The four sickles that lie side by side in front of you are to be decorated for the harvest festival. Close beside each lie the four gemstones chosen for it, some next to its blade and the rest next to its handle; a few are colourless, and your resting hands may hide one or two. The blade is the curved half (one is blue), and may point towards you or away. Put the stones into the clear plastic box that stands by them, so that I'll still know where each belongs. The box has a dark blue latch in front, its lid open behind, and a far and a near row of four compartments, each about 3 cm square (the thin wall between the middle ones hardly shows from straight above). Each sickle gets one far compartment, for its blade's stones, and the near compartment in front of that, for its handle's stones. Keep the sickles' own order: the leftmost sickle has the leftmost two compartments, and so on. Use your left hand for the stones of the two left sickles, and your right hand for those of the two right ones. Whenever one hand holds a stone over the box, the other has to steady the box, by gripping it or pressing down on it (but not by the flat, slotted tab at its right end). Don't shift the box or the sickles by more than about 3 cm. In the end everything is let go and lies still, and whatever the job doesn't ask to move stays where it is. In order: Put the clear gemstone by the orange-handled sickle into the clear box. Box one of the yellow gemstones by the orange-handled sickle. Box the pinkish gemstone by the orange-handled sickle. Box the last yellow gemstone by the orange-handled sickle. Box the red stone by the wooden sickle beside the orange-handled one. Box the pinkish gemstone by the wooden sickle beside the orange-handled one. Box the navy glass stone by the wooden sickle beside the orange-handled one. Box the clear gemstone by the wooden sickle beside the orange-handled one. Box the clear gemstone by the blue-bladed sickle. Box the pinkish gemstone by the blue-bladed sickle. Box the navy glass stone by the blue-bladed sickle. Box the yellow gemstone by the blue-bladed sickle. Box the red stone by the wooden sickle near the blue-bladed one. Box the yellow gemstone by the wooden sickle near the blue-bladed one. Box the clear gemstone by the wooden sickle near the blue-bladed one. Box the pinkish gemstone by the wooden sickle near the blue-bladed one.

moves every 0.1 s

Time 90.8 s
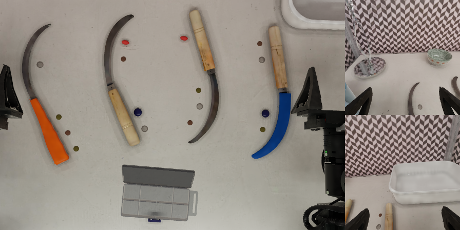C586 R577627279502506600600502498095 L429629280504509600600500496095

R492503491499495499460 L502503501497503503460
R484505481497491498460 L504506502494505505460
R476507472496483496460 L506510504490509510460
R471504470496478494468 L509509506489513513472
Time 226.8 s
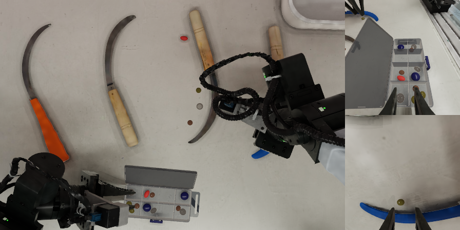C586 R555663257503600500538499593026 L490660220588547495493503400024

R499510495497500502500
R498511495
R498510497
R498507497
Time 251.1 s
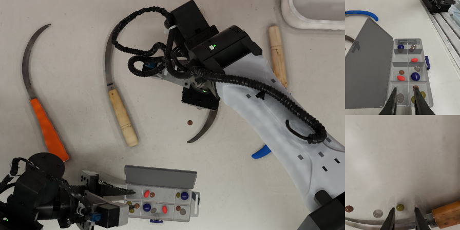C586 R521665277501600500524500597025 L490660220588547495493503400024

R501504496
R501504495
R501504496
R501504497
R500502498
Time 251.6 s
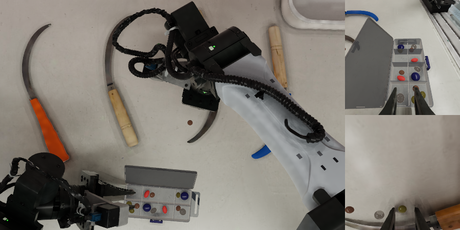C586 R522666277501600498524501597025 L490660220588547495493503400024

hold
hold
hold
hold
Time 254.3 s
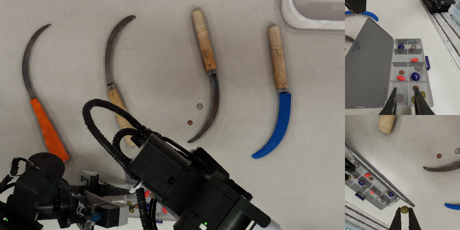C586 R512643234496600507570498571010 L490660220588547495493503400024

R493496469510523505500
R493504474510523505500
R492509479510523506500
R490512490511523507500
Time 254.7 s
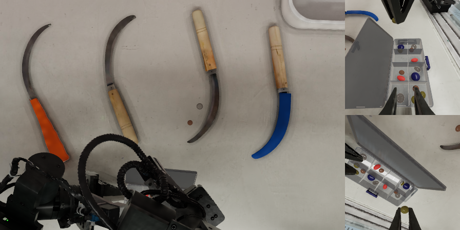C586 R511648221498599510581496558010 L490660220588547495493503400024

R489512498512523508500
R488509504512523509500
R488508507512522508500
R489507508511522508500
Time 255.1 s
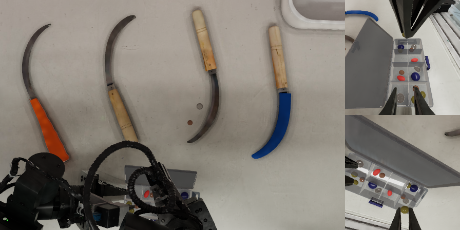C586 R510652219497599516590496543010 L490660220588547495493503400024

R491507508510521507500
R493507508510520505500
R494506509510519505500
R494505509509514504500
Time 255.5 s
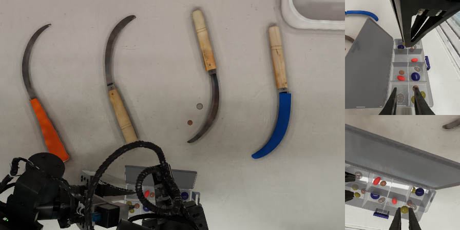C586 R508656219496598522597498525010 L490660220588547495493503400024

R496505508508510503500
R497502508507506502500
R498500507507504502500
R498498507506502501500
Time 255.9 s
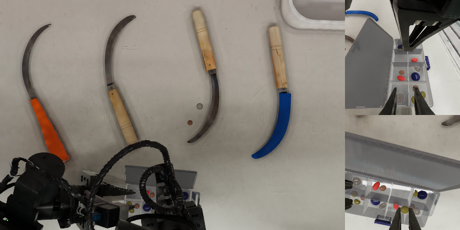C586 R508658219496597523598499520010 L490660220588547495493503400024

R499497507506502501500
R499499507506501501500
R499502507506501501500
R499503505505501501500
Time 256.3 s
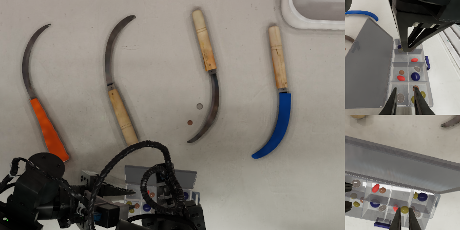C586 R508659220496597525598499519010 L490660220588547495493503400024

R499501505504501500500
R498500504504501500500
R499498504504501500500
R498497504504500501500
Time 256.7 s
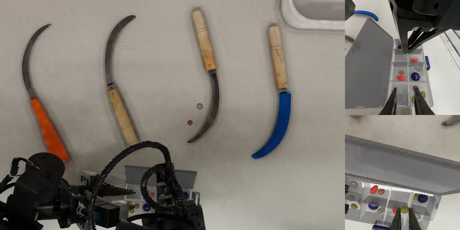C586 R508660220497597525598499518010 L490660220588547495493503400024

R498497505504500501500
R499497504503500501500
R500498502
hold
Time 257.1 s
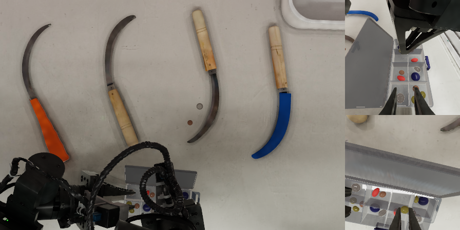C586 R507659221496596528598499518010 L490660220588547495493503400024

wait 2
R500498500
R500498500
R499498500
R499497500
R499498500
R499498500
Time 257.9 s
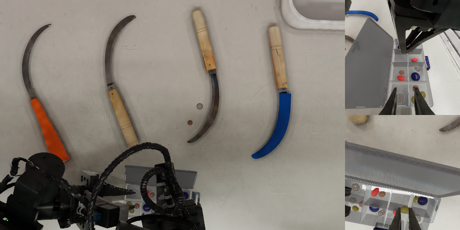C586 R507659221496596528598499518010 L490660220588547495493503400024

hold
hold
hold
R500500500500500500519
R500500500500500500519
